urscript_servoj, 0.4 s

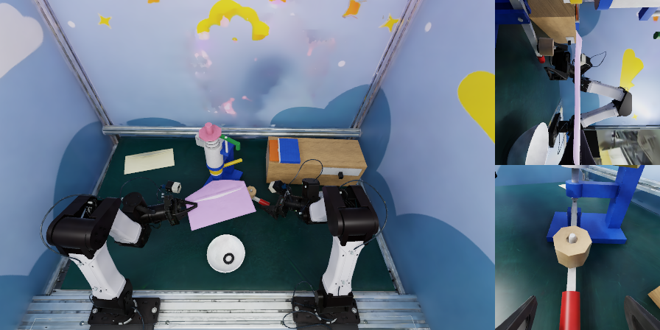R joints 4 112 40 35 -57 -36, 377 -144 57, 40 86 -33, 91 -40 4, 85. L joints -6 105 22 81 71 -88, 289 117 146, 23 -97 -1, -1 -1 100, 2. Camera -131 -47 880, 63 -2 -77, -1 -100 2
servoj([0.0742, 1.9624, 0.6986, 0.6025, -0.9906, -0.6289]) # right
rq_move(26) # right
servoj([-0.0964, 1.8343, 0.3872, 1.4164, 1.2405, -1.5403]) # left
rq_move(251) # left

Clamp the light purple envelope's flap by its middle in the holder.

servoj([0.0827, 2.0330, 0.7135, 0.6136, -1.0101, -0.6314]) # right
rq_move(36) # right
rq_move(255) # left
